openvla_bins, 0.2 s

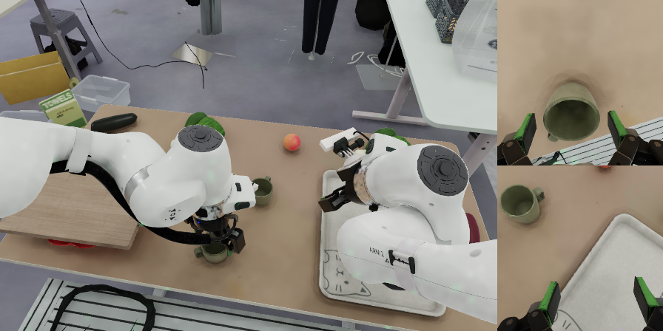R 212 61 758, -12 17 98, 85 -49 18, 81. L -79 182 765, -1 66 75, 84 41 -35, 81. Camera 744, 0 -66 -75

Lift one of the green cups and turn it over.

128 128 128 128 128 128 255 128 134 134 128 128 128 242
